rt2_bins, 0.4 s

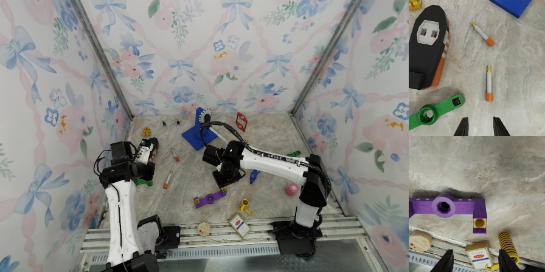R 175 6 141, 0 2 -100, 35 -93 -2, 43. L 228 324 213, 54 -14 -83, -24 -97 1, 24. Camera -123 113 859, 62 -3 -78, -5 -100 1

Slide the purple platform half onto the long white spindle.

0 129 128 126 129 127 129 134 128 128 128 128 128 128 190
